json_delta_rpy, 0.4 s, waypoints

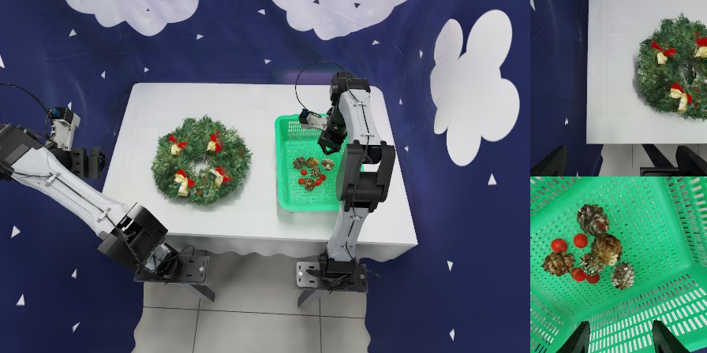R 369 -225 134, 0 2 -100, 90 -43 0, 54. L 186 397 307, 55 -1 -83, -1 -100 1, 92. Camera -171 -43 953, 46 2 -89, 4 -100 1

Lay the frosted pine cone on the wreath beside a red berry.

{"right": {"position": {"x": -2.3, "y": -10.6, "z": -43.0}, "rotation": {"roll": -0.9, "pitch": 1.6, "yaw": 5.2}, "grip": 0.60}, "left": {"rotation": {"roll": -0.1, "pitch": -0.1, "yaw": -0.1}}}
